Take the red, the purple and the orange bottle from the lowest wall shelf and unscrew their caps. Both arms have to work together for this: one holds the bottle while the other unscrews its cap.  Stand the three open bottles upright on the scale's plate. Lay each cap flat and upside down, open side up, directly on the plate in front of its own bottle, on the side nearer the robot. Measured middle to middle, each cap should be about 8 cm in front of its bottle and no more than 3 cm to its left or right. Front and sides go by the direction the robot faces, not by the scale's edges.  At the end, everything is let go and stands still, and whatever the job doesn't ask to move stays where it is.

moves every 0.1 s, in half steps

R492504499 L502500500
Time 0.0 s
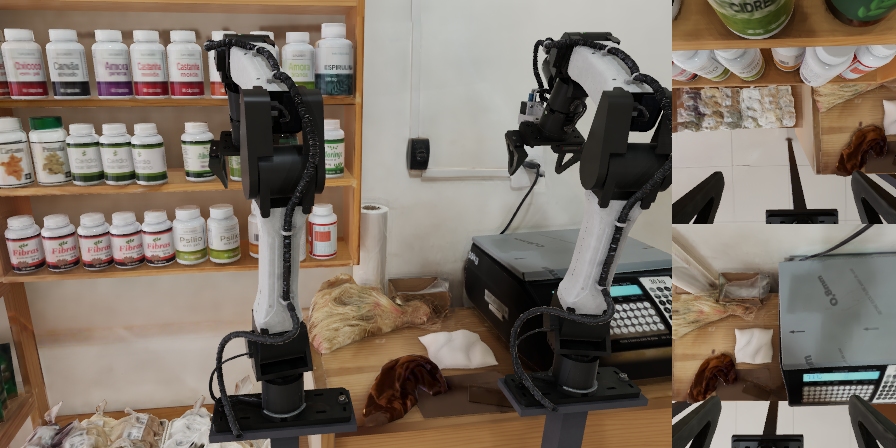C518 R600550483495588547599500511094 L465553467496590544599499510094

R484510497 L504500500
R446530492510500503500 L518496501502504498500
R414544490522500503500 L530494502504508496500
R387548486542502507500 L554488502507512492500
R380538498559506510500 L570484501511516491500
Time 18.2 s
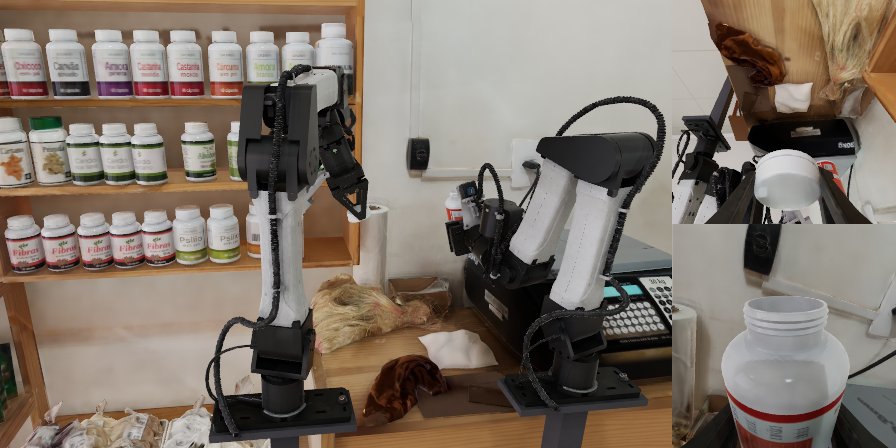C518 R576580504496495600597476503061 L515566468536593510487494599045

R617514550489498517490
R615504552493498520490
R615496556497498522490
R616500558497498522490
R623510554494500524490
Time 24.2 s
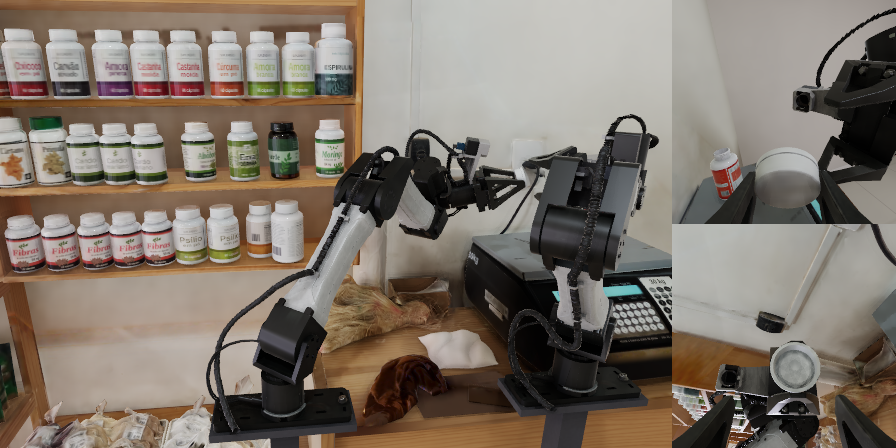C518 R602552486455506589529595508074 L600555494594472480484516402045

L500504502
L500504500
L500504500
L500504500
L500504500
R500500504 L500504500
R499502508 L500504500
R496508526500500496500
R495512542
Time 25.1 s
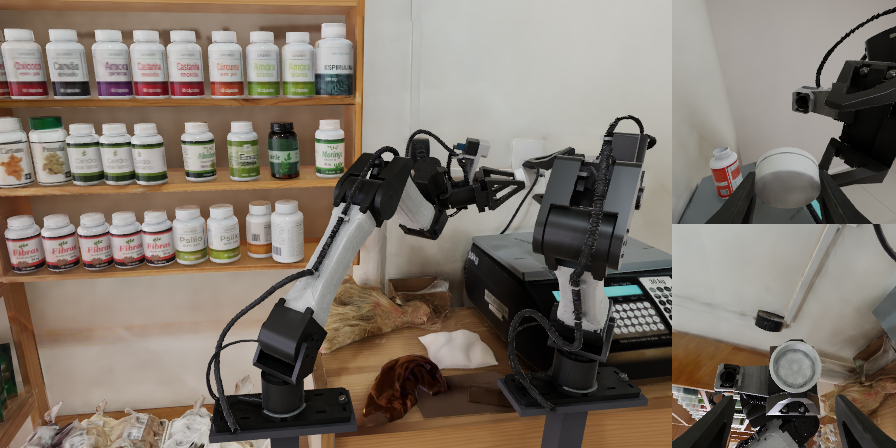C518 R601553487454507588528596508074 L600556494594472481484515402045

R492510554500502494500
R494502558505506492500
R499490546507506490500
R504474532513508489500
R509470523513508491500
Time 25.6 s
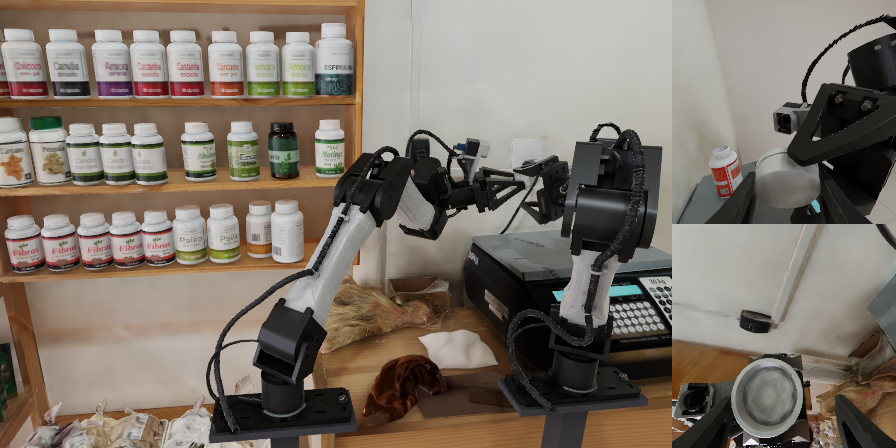C518 R598559494453512588528596502074 L600556494594472481484515402045

R509468517513506493500
R507468514513502493500
R507468513513502493500
R507470513513502493500
R505468512513502493500
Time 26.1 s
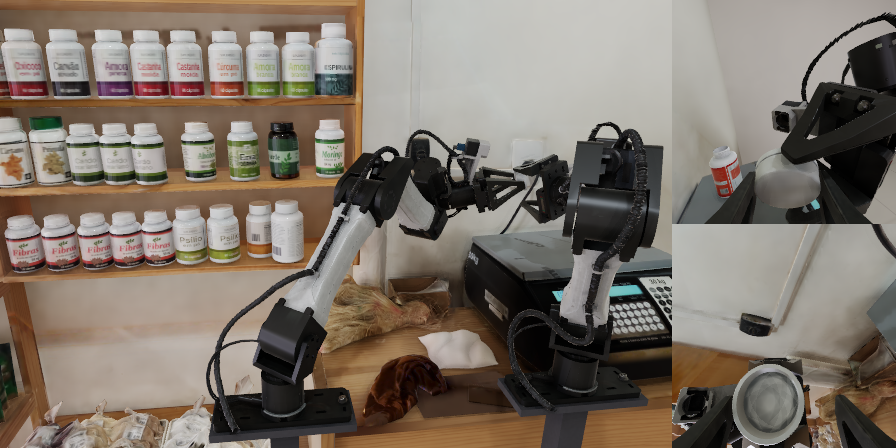C518 R598558495455511589529596503074 L600556494594472481484515402045

R505470510510500495500
R502474506508500495500
R500482504506500496500
R500492500
hold
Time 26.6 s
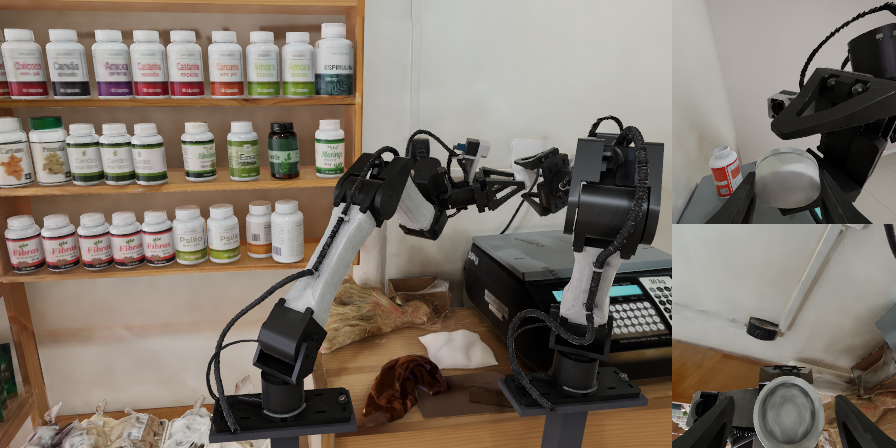C518 R599555496455508589532594507074 L600556494594472481484515402045

hold
hold
R500502500500500502460
R500502500500500502460
R500502500500500502460
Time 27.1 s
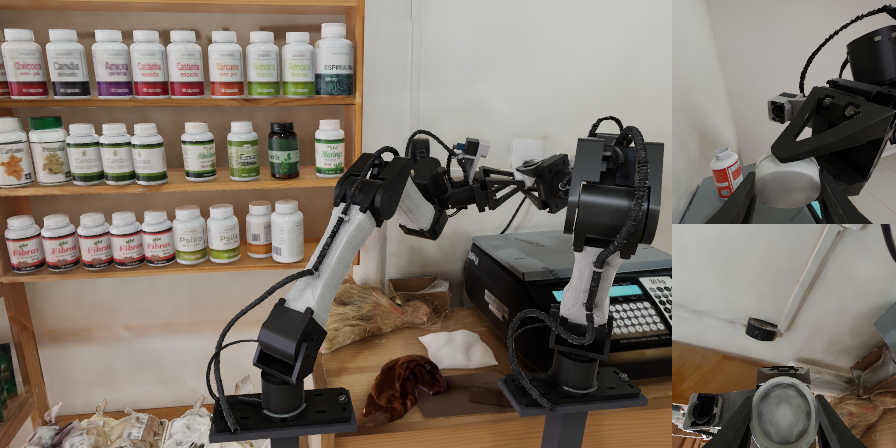C518 R599555497456508589532595507044 L600555494594472481485515402045

R498498498500498500460
R498498498500498500460
R498498498500498500460
L502502500498502502530
L502502498498502502530
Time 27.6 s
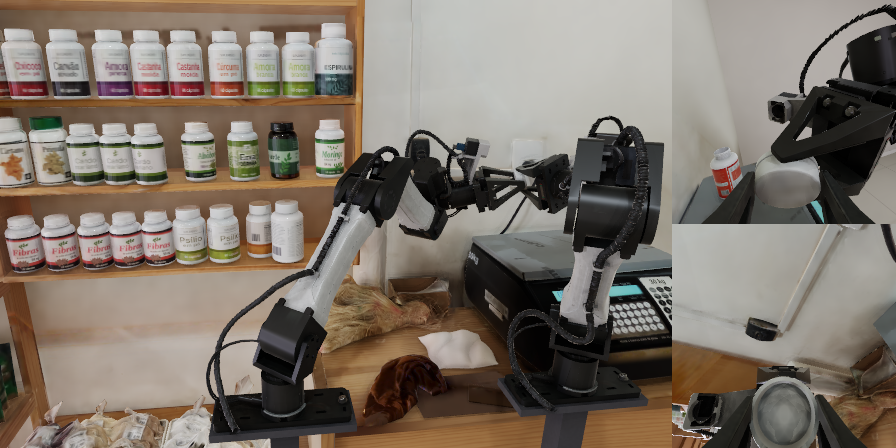C518 R599555497456508589532595507044 L600556494594472481484515402059

L500500498500502500526
hold
hold
hold
hold
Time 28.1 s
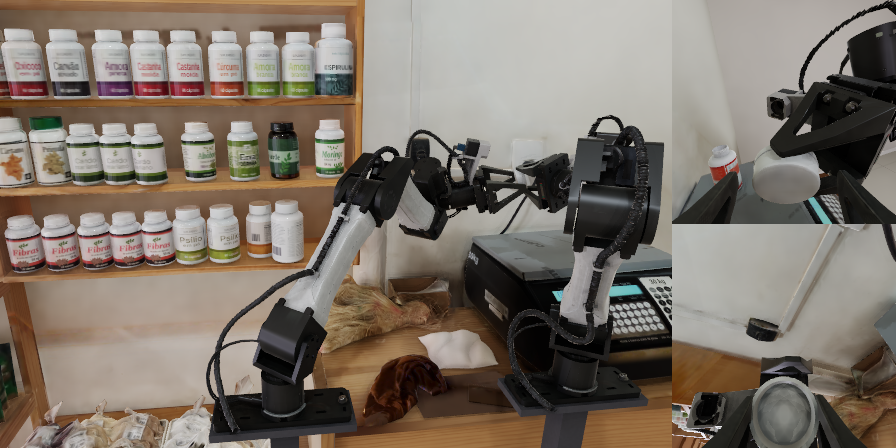C518 R599554497456508589532594507044 L600556494594473480484514402073

R502500498
R506500496
R518496495 L496496502498498500500
R528496494 L492494503496496504500
R534506496496498498490 L469488508479490517500
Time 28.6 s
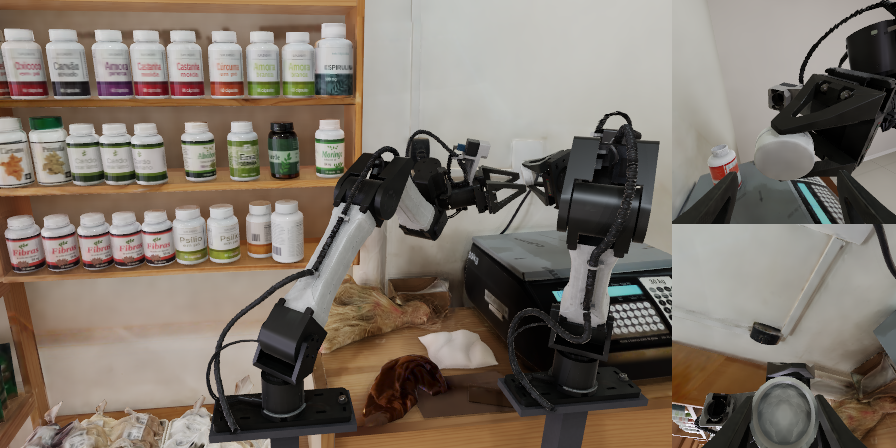C518 R603552496457507590533594509044 L600557494595474481483511402073

R534520500492498493490 L447480511462484528500
R546544507488496475490 L413454508451474537500
R559562512483496459490 L387424505451466537500
R579582515478498440490 L372426496451458539500
R587602514472498432490 L370454489447454543500
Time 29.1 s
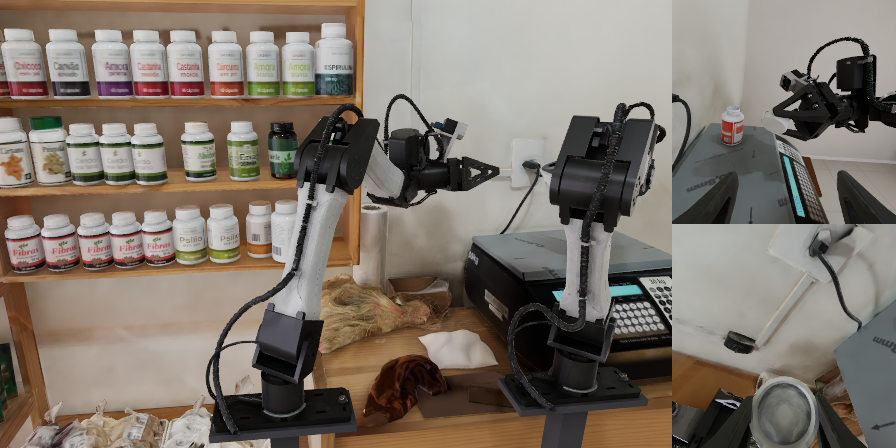C518 R615554499461517591550586505044 L584551494600490499497481402073

R593616512471496426490 L367492481445450546500
R598622510469498422490 L363520475443446548500
R602624511467500418490 L352534464445444550500
R606620509468502416490 L345534454450442553500
R610614509468502416490 L338534439454442555500
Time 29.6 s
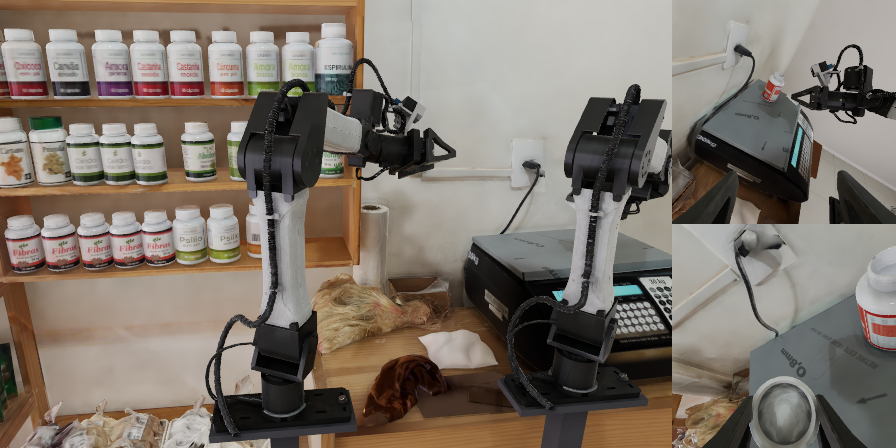C518 R634571505476544587585553497044 L557544490593519530536456418073

R616612510468504416490 L332536429458442557500
R618608510469504422490 L327532418460444559500
R619602512473504426490 L323522412464444562500
R609582511482504445490 L322512404468446564500
R598564510489504459490 L321510394468448566500
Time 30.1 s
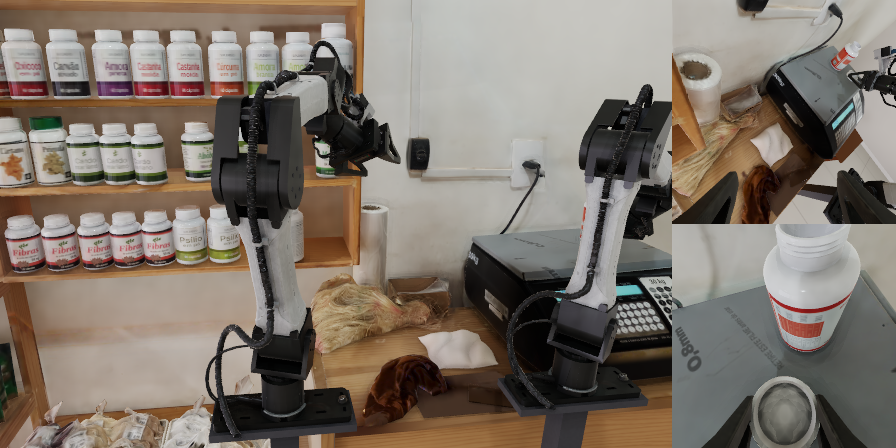C518 R656591508501562578599508492044 L522546478561558554579459455073

R570542507494502476490 L334512397466454562500
R546528505495502486490 L348512400466460558500
R524520504497502492490 L393514417473474544500
R512518501 L428512433480486533500
R508520497 L463510451489496521500
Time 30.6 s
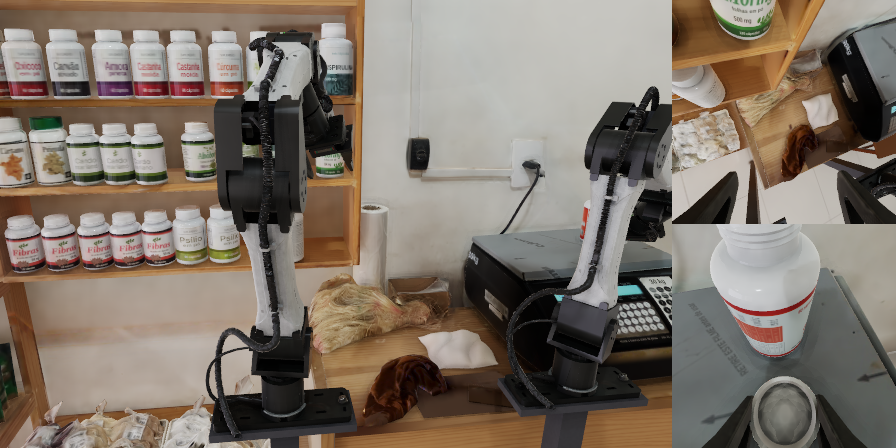C518 R662592510507562579600499492044 L501547466530580552595477480073

R506522496494502500490 L478502466495500516500
R506524494494502502490 L485494477501502510500
R506524494494502502490 L491490481503504508500
R504522494494502502490 L493488484504504506500
R504516496 L495486486506504504500
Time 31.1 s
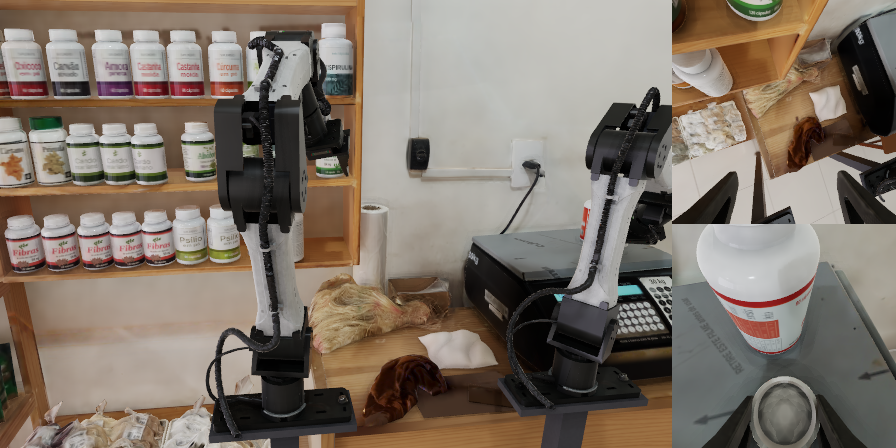C518 R663594510507563577600499491044 L499548464527582550596480481073

R500508496 L495486488506504504500
R500504498 L497490490
R498504498 L497492492
R498504498 L498496496
hold
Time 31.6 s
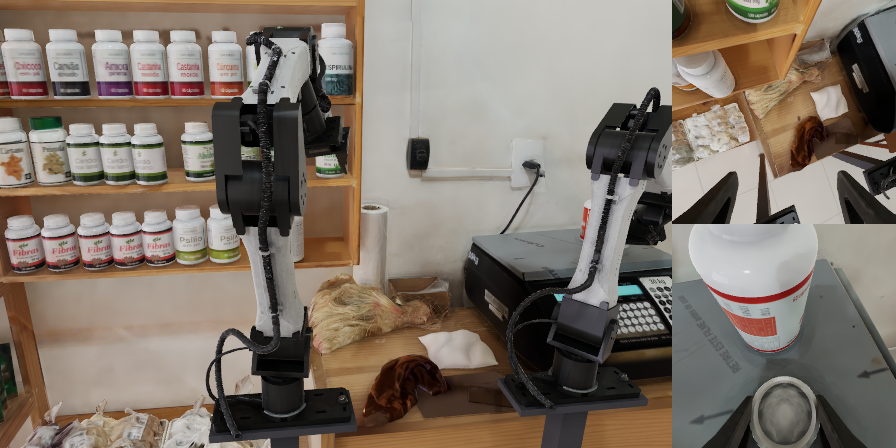C518 R663595510508563577600499491044 L498546462526582551596482479073

hold
hold
R498502500
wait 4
R498504500
R498506500
R498514500
R498522500
R498522500
R498520500
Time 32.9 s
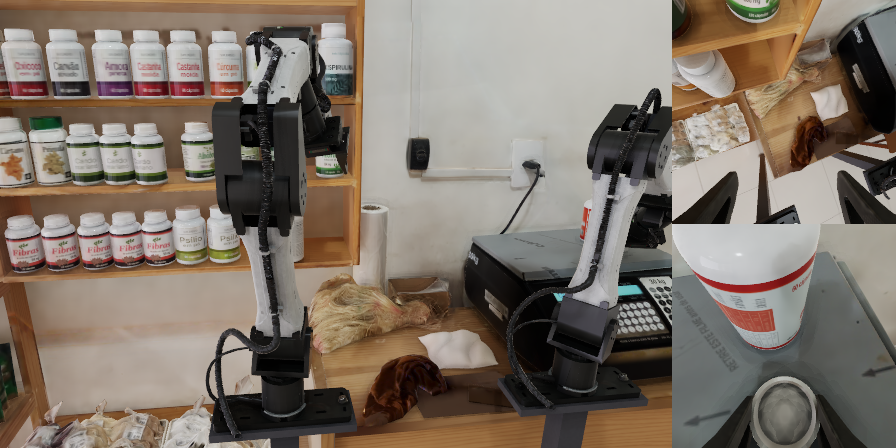C518 R664597510507564576600500491044 L498546462526582551596482479073

R496514498
R496512498
R496514498502500500540
R494514496502500500540
R494514496502500500537
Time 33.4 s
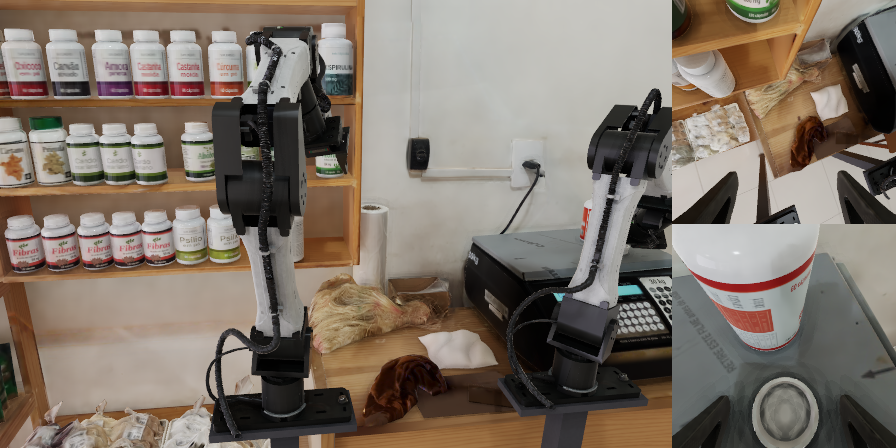C518 R664598510508564577600499491083 L498546462526582551596482479073

R494512496500500500506
hold
hold
hold
hold
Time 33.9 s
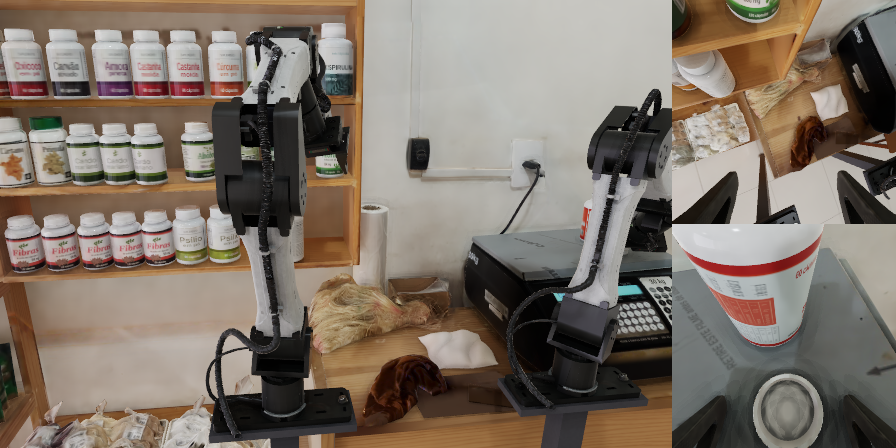C518 R663599509508563577600499491086 L498546462526582551596482479073

R498490498
R498482496
R499454488
R497426480
R472414476
R445402478
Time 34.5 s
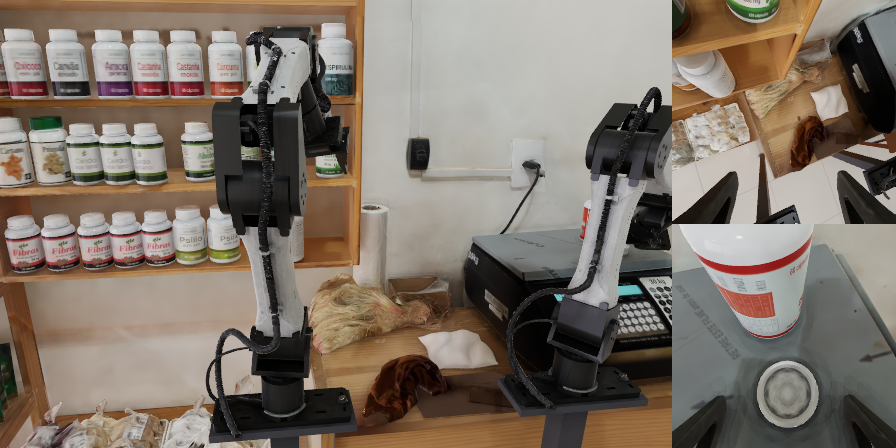C518 R663597507508565575599501489086 L498546462526582551596482479073

R396416473504498496500
R354448468
R324480460499498508500
R328488461503498510500
R340486459509498511500
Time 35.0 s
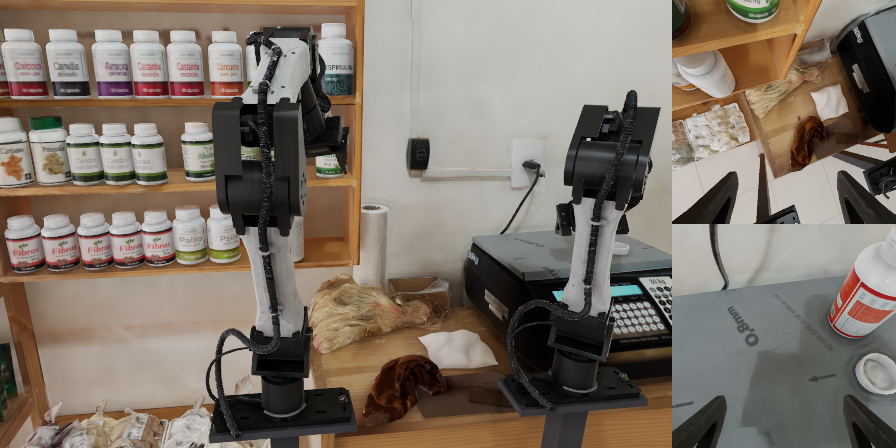C518 R632586500503561579600498498086 L498546462526582551596482479073

R346482464517496511500
R348478470523496510500
R349474474527494510500
R353472476529496510500
R359470479531498510500
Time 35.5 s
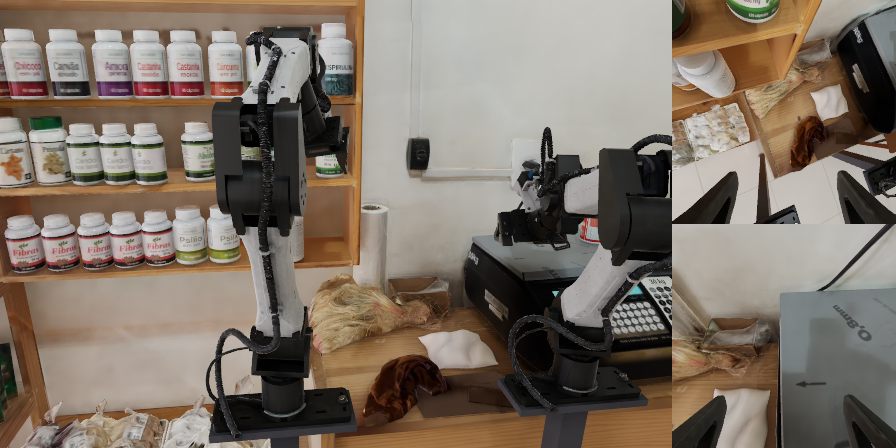C518 R595586492486552584599502515086 L498546462526582551596482479073

R363472481533502512500
R367472483533504512500
R373470488535508514500
R376466492539510517500
R376466496539512519500
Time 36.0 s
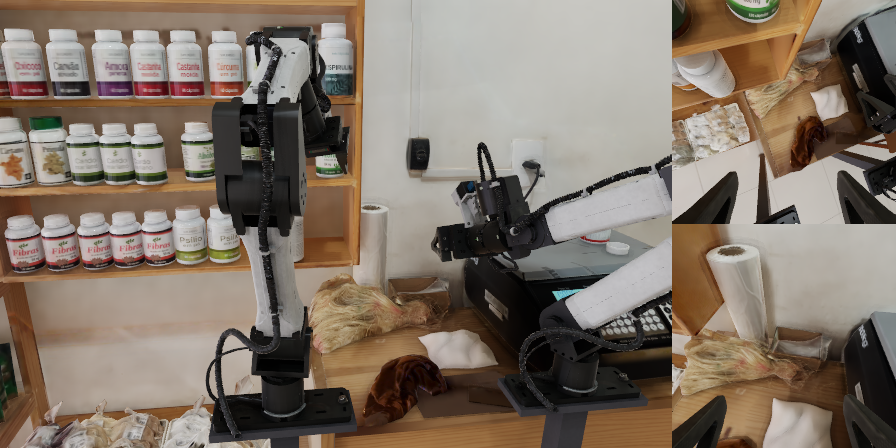C518 R560589485470539587595500532086 L498546462526582551596482479073

R374464498541512523500
R370458497542510525500
R366450497544508531500
R360444497544504535500
R348434500544502537500
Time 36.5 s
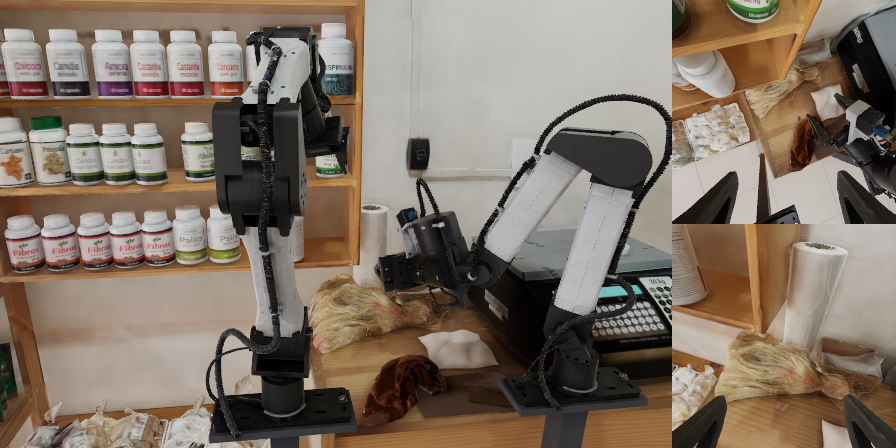C518 R533598480464530588592494539086 L498546462526582551596482479073

R336424499543498541500
R332426495544496539500
R340440497538496533500
R346454502532496528500
R376458520523500522500
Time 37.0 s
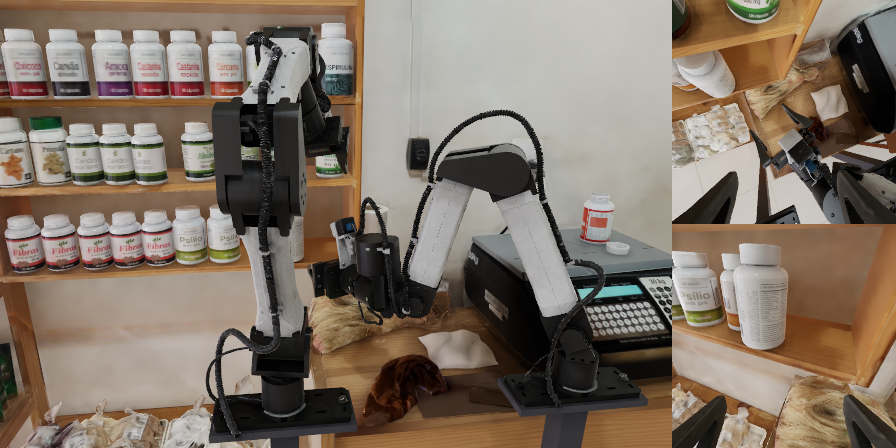C518 R496596479453505588588498547086 L498546462526582552596482479073

R406464532515502515500
R443468536509504511500
R463476538506504506500
R480488529
R485494519
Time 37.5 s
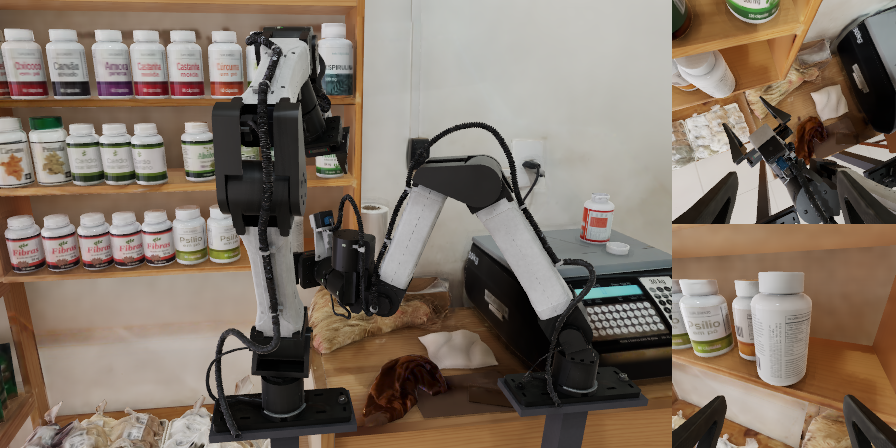C518 R487592484454497589589501546086 L498546462526582551596482479073

R485498509
R484498503
R484498503
R484498503
R486500501
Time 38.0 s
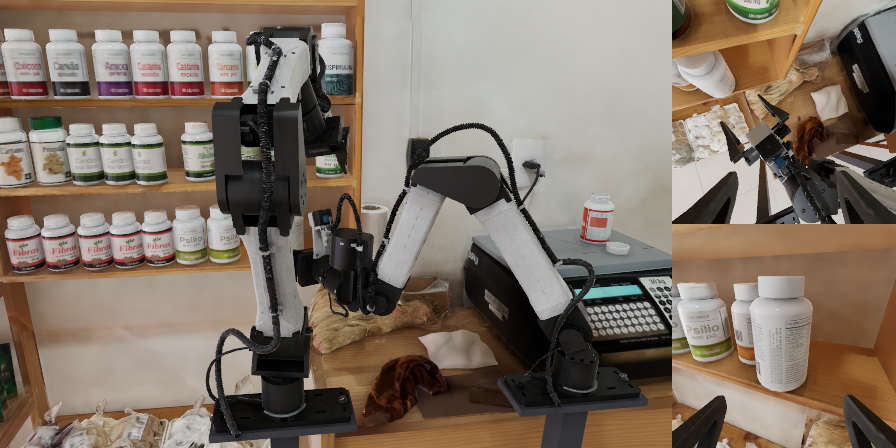C518 R486591485455496589589502545086 L498546462526582551596482479073

R492504499
R496506500
R498504500
hold
hold
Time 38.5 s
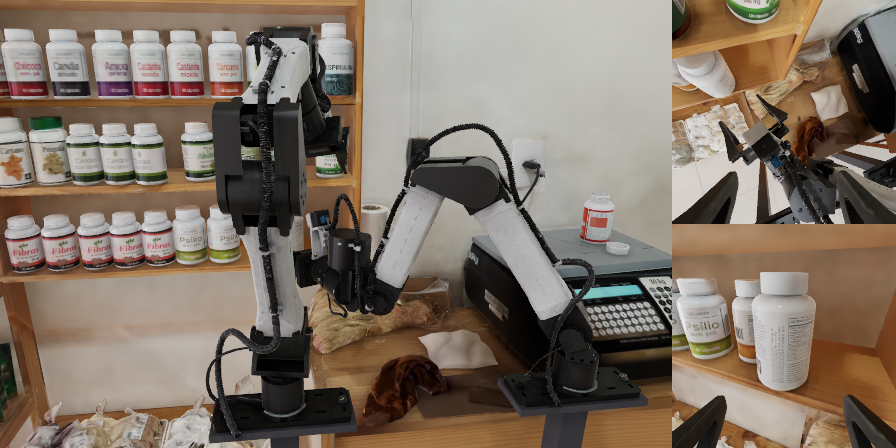C518 R485592485455497589589500545086 L498546462526582551596482479073

hold
hold
R496498506
R493498510
R482498533
R474500552
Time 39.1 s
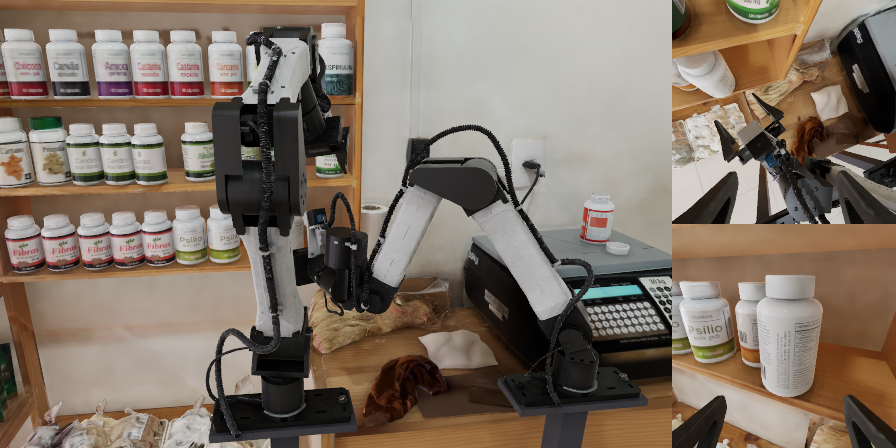C518 R483591488454497589589501546086 L498546462526582551596482479073

R469502570
R469506574
R470510558
R473512544
R478512533
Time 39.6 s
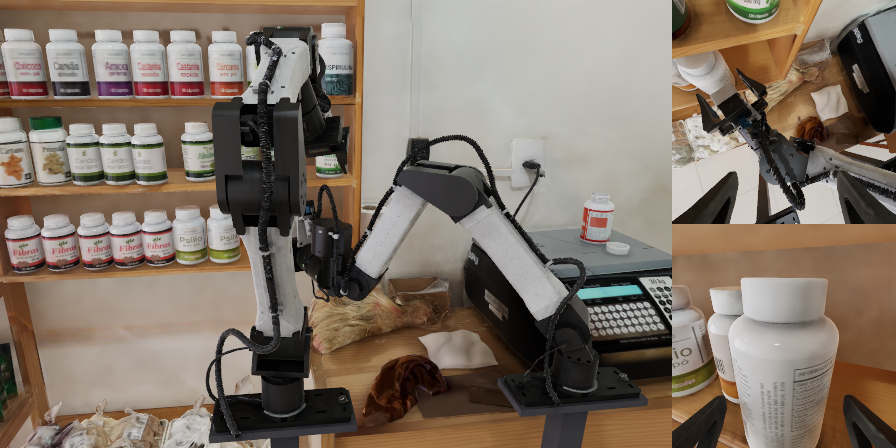C518 R477591501455496589589501545086 L498546462526582551596482479073

R480508529
R487506521
R493504518
R497504510
R500504506
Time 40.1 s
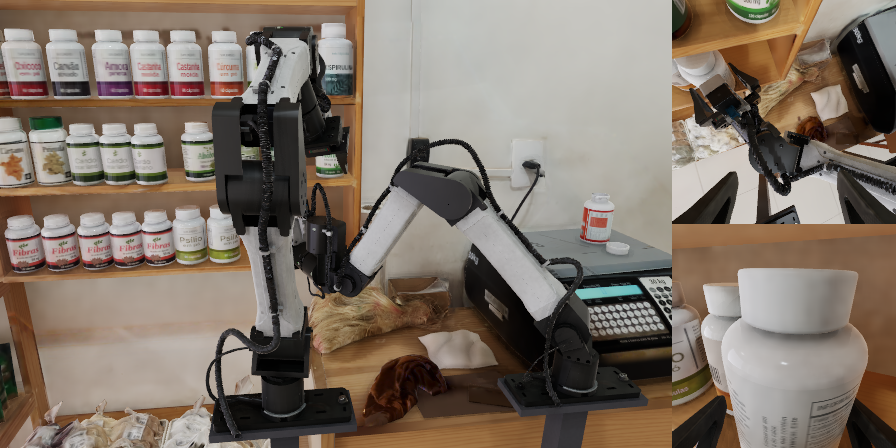C518 R474592504454497589589500546086 L498546462526582551596482479073

R502504504
R502502504
R502502504
R502500504
R502500504
hold
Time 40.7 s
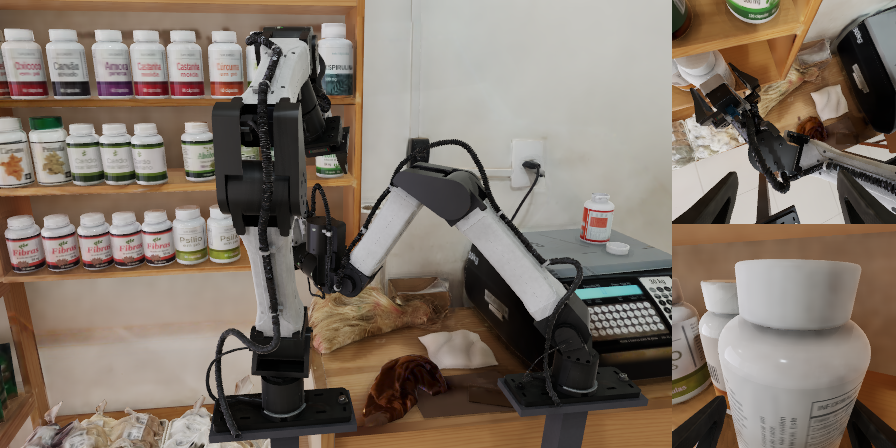C518 R474592505454498589589499546086 L498546462526582552596482479073

hold
hold
hold
R500500498500500502460
R500500500500500502460
R500500498500500502460
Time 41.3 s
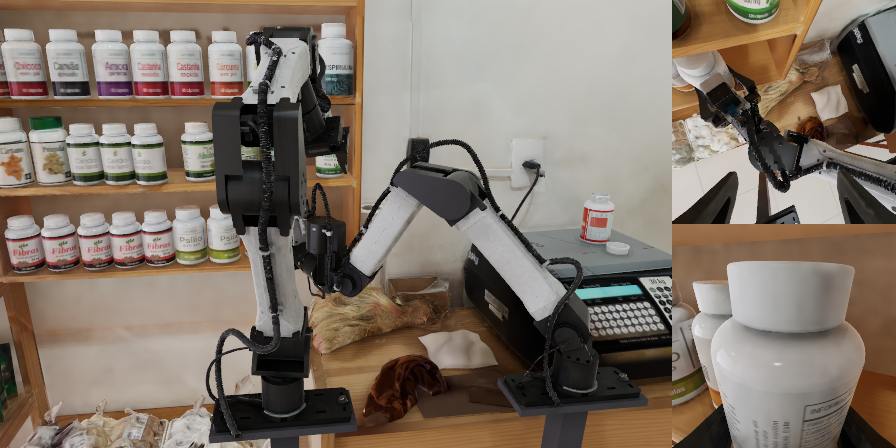C518 R474592505454498589589499546068 L498546462526582552596482479073

R500500498500500502460
R500500498500500502460
R500500498500500502460
R502490498502500504490
R502478498503500508490
R507468490505500512490
R511460483507500514490
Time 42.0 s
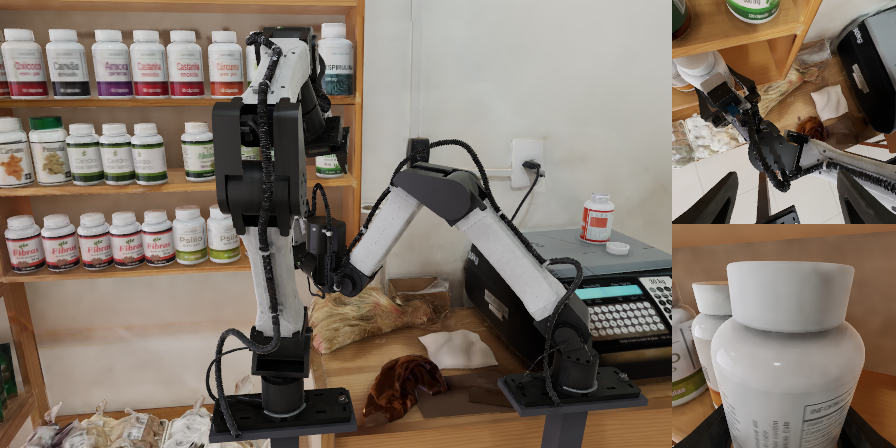C518 R474592505454497589589501546068 L498546462526582552596482479073

R529460454507500514490
R547464427507502513490
R575464403506502506490
R591468394506504500490 L500502502
R619472406509512489490 L508512507492504499500
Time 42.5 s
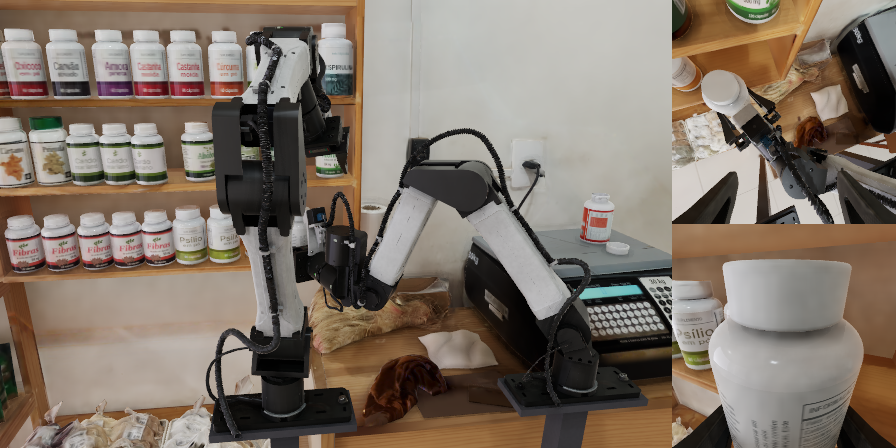C518 R484593490451497587587500549068 L498547463526582551596482479073

R637474423512520477490 L515522511486508499500
R649468434516526467490 L533542516474516498500
R648450438520526467490 L545554515464522496500
R642444439522526469490 L560564508458530493500
R638452441522526467490 L564570498452532493500
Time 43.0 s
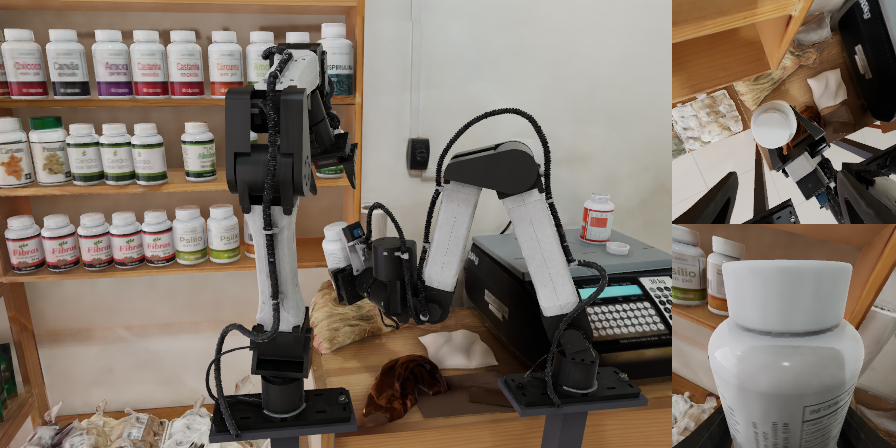C518 R509596476458505591587475542068 L504557470530589533594478476073

R609460457518522475490 L563564488454532493500
R584464472515520481490 L557554480456530493500
R555462488513516493490 L542534473468522492500
R539466493510512499490 L530518470476518494500
R530468496508510503490 L518504467484512495500
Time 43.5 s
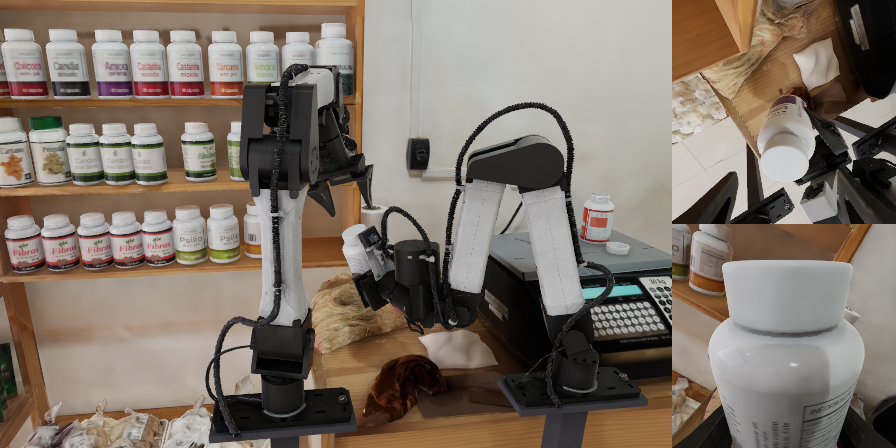C518 R519595472464505593586462535068 L511566472534593514591471470073

R526468496508508505490 L514500469486510495500
R524468494508506505490 L512498471488510497500
R524470494506506504490 L510500471488510497500
R518472495506506504490 L510500473488508497500
R512480499504504504490 L510500473488508497500
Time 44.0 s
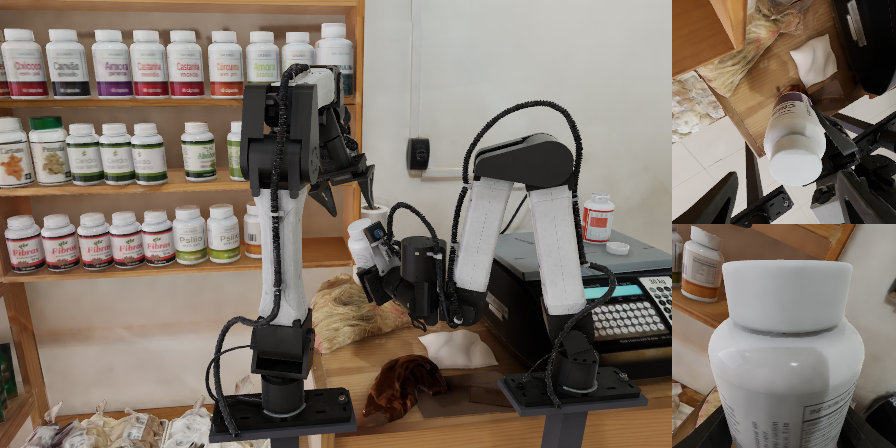C518 R521592471466502594587463532068 L512566471535593512590470469073

R506492498 L510500477490506497500
L505500482492506497500
L503500488
L500500494
hold
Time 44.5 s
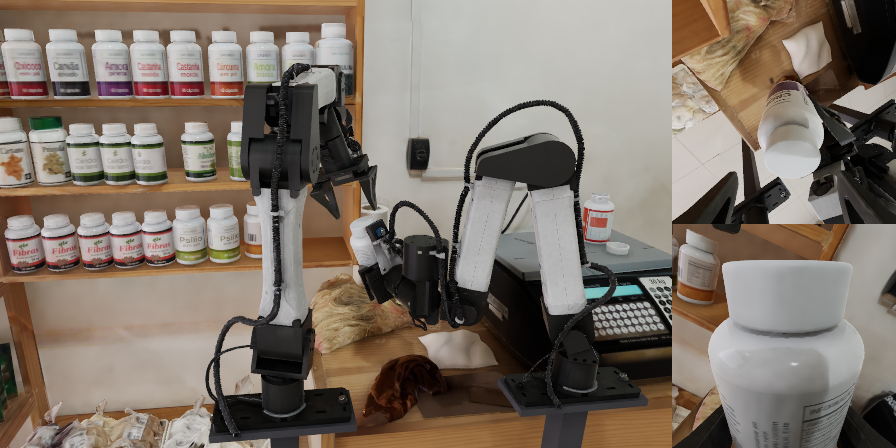C518 R522591471468501595588463530068 L513566468537593507589467468073

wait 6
L502500500
L504500496502498500500
L508508497504498500500
L514518495506496500500
L516530497506494500500
L516532501510494501500
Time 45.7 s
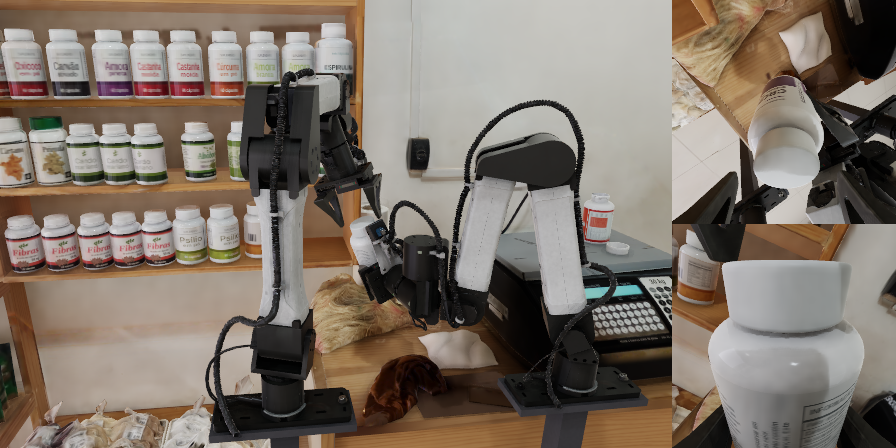C518 R522591471467501595588463531068 L515570466537593504588466467073

L509520509512492501500
L505512512512494501500
L501502512512494501500
L497500508510494501500
L498500504508494503460
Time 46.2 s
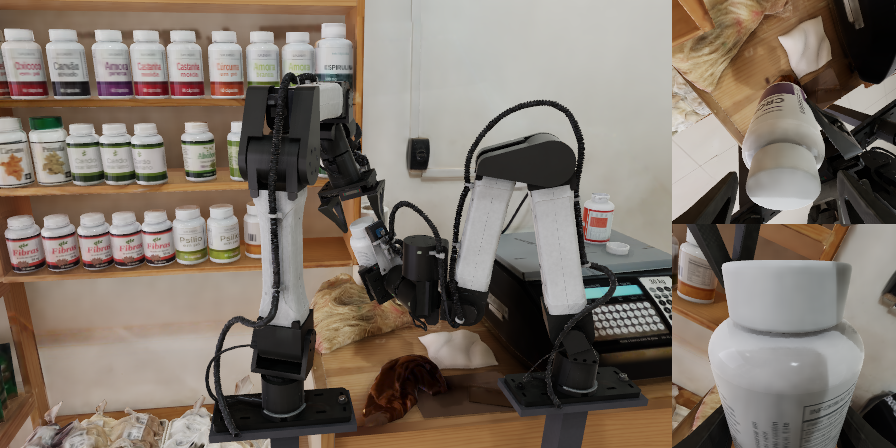C518 R522591471467501595588463531068 L517573467538593506588466467073

L496498502508494503460
L496498502508494503460
L498496500506494500460
L498496500506496500460
L500496502506496500460
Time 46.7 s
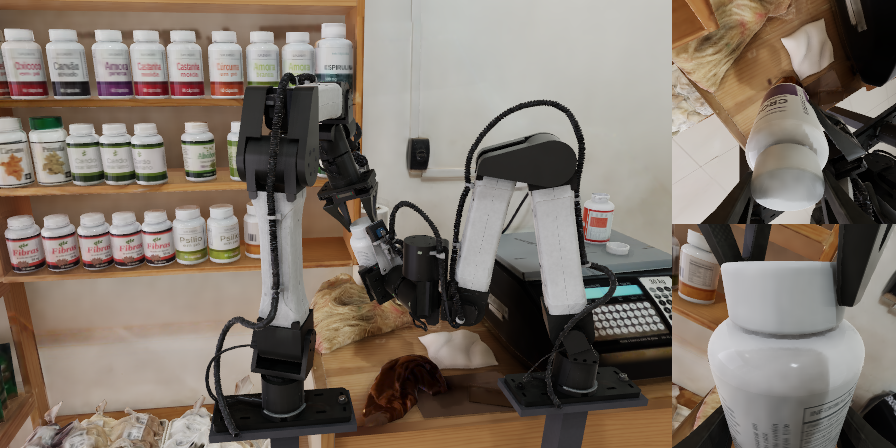C518 R522591471467501594588463531068 L516573467537593508589468468048

L500498504500486500490
L500498504494476498490
L500498504478440493490
L500498506465408490490
L500498506455382485490
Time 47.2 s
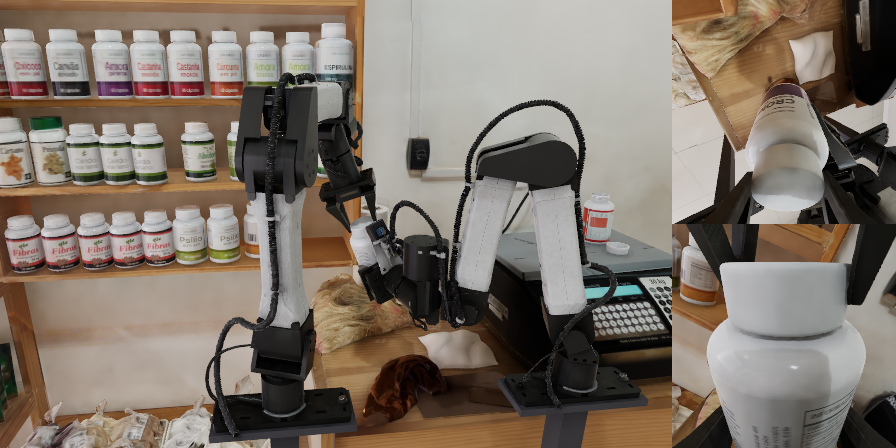C518 R522591471467501594588464531068 L516573466536593509593464496048

L500500506449370485490
L500500506447362482490
L500500506445360482490
L500500506445360482490
L500500506445360482490
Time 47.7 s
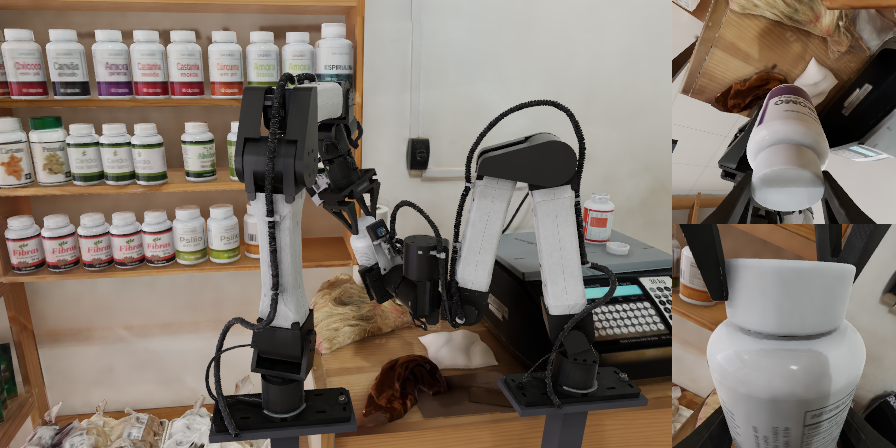C518 R522591471467501594588464531068 L517572467536593510559469574048

L500500506445362482490
L498502504445364482490
L496496502455390487490
L492492501464418492490
R496500500 L486478497476448494490
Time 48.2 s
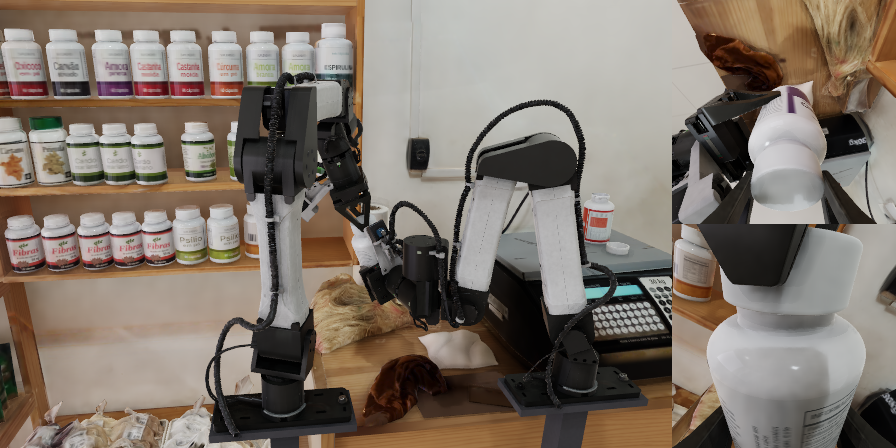C518 R523591471469502595588462529068 L517571468536593512496488599048

R494498500 L480460497484470497490
R494498498 L482458497490486497490
R494498498 L484466497492494497490
R496498500 L489494487486498501490
L491506485484498501490
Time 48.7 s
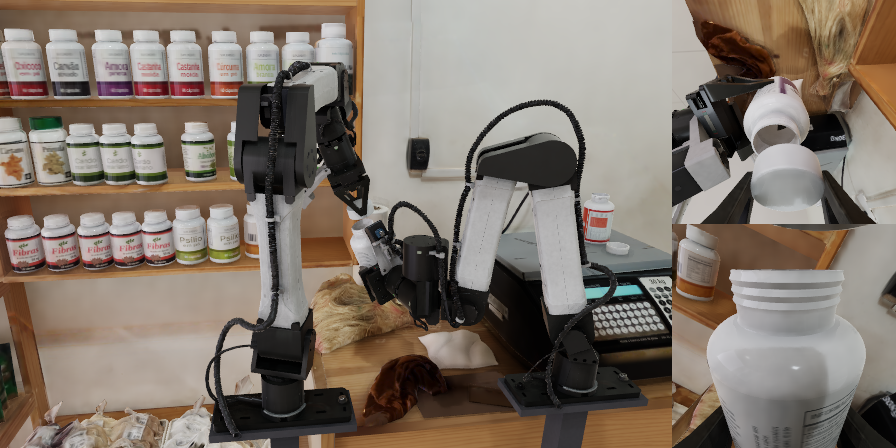C518 R522591471468502595587461530067 L515564469536592517487487598048

L493508487484500501490
L495508492486500501490
L495508492486500501490
L494506494488500501490
L496506496490500499490
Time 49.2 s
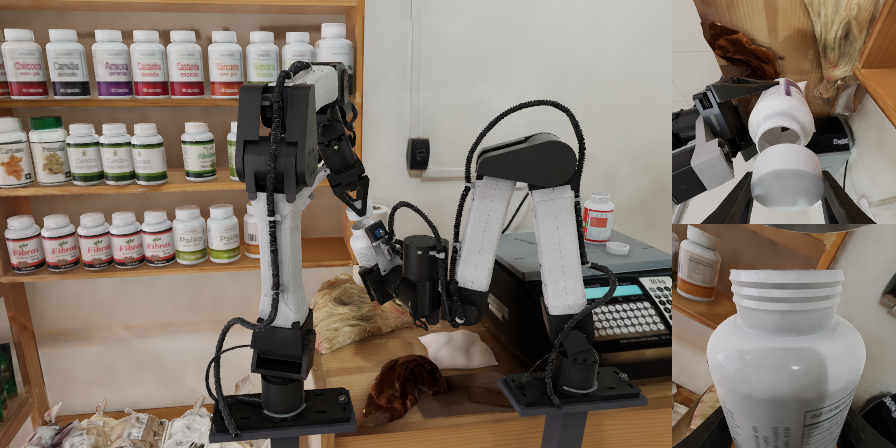C518 R522591471467502595587461531067 L515565468536592514486491599048

L496506496492500499490
L498502496
hold
hold
hold
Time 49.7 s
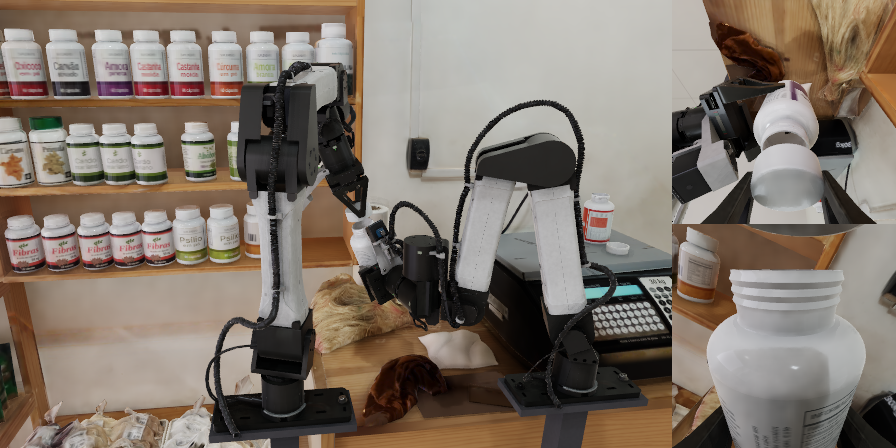C518 R522591471467501595587462531067 L514565467536593511485494599048

hold
hold
R508498507
R515496511 L498498502
R552490538500504502490 L496494500
R586482560500508506490 L496490500
